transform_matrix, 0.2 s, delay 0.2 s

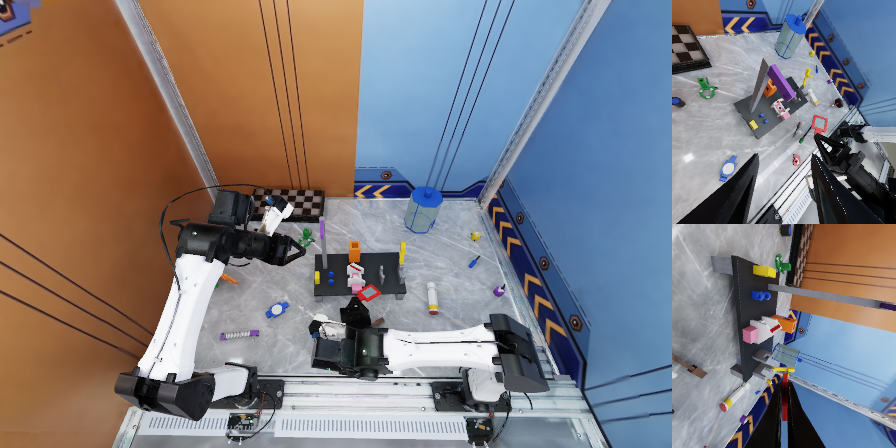R 183 10 199, 93 0 -38, 37 16 91, 5. L 259 164 332, 35 -66 -66, -54 -72 43, 54. Camera -131 52 897, 64 1 -77, 1 -100 -1
right matrix: -0.060 0.371 0.927 0.183 0.987 0.162 -0.002 0.010 -0.151 0.914 -0.376 0.199; gripper: 0.005
left matrix: 0.763 -0.544 0.349 0.259 -0.210 -0.720 -0.661 0.164 0.611 0.431 -0.664 0.332; gripper: 0.054

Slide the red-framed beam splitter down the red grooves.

right matrix: 0.320 0.251 0.914 0.238 0.902 -0.375 -0.213 0.036 0.289 0.893 -0.346 0.228; gripper: 0.000
left matrix: 0.829 -0.241 0.504 0.274 -0.060 -0.935 -0.349 0.267 0.556 0.259 -0.790 0.293; gripper: 0.053
